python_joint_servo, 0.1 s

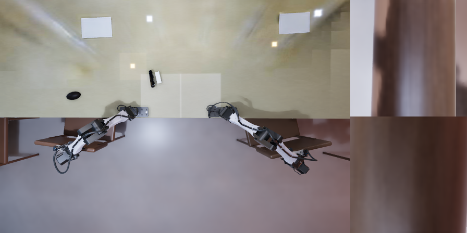R joints -127 138 117 -58 -16 -50, -274 -745 34, 11 -32 -94, -97 -26 -2, 31. L joints 126 121 86 -33 20 39, -241 731 45, 5 50 -87, 99 -11 0, 31. Camera 6 0 1468, -3 1 -100, 0 -100 -1
right.servo_j([-2.218, 2.413, 2.046, -1.014, -0.271, -0.880])
right.gripper.move(0.031)
left.servo_j([2.207, 2.112, 1.506, -0.572, 0.354, 0.680])
left.gripper.move(0.031)

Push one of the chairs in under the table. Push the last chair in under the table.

right.servo_j([-2.239, 2.306, 1.979, -1.002, -0.311, -1.066])
right.gripper.move(0.010)
left.servo_j([2.131, 2.005, 1.437, -0.527, 0.403, 0.582])
left.gripper.move(0.008)
